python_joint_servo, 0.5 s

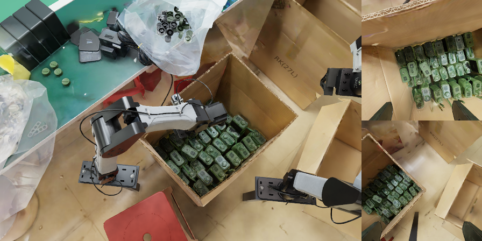R joints -12 76 99 -85 -5 -12, 267 -362 876, 47 -2 -88, 0 -100 2, 92. L joints -62 109 70 -53 -21 -96, 207 59 596, 30 19 -94, 56 -83 0, 69. Camera -99 47 1487, 34 3 -94, 9 -100 0
right.servo_j([-0.217, 1.328, 1.724, -1.485, -0.089, -0.206])
right.gripper.move(0.092)
left.servo_j([-1.074, 1.899, 1.221, -0.927, -0.362, -1.674])
left.gripper.move(0.069)

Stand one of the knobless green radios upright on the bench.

left.servo_j([-1.090, 2.099, 1.172, -0.725, -0.350, -1.779])
left.gripper.move(0.068)
